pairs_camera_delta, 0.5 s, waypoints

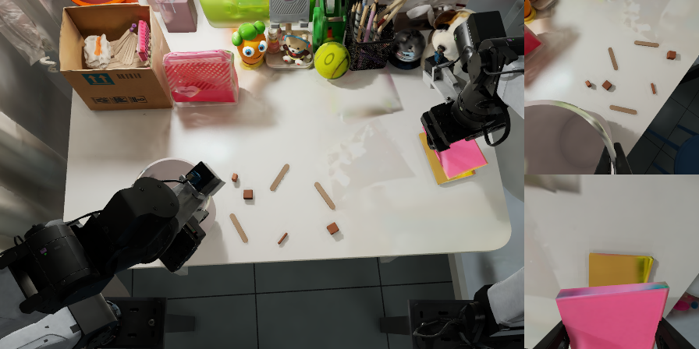R 324 -66 827, 6 31 95, 94 -35 5, 70. L -93 60 717, 48 -16 86, 66 71 -24, 4. Camera 851, -5 -30 -95

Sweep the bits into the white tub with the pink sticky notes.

R: position x=-23 y=-1 z=-37 rotation rx=+0.1 ry=+1.9 rz=+7.0 grip=-15 | L: position x=+58 y=+31 z=-21 rotation rx=+0.8 ry=+0.1 rz=+2.0 grip=-4
